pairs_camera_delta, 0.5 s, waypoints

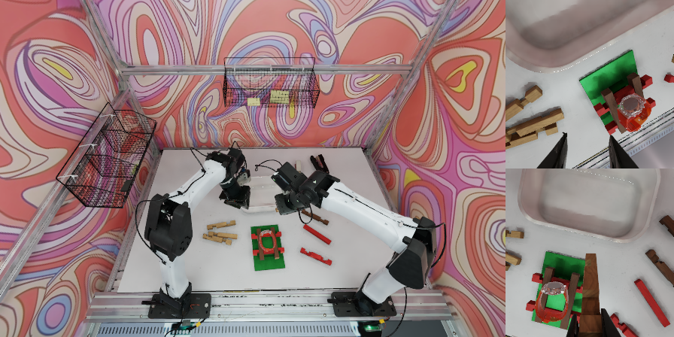R 116 130 779, -15 32 93, 95 -21 22, 16. L -37 143 840, 33 69 65, 89 1 -46, 33. Camera 885, 0 -64 -77

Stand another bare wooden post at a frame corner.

R: position x=+6 y=+22 z=+22 rotation rx=-13.4 ry=+7.8 rz=+2.7 grip=-16 | L: position x=-41 y=+12 z=+24 rotation rx=+15.5 ry=+17.3 rz=+17.8 grip=+1
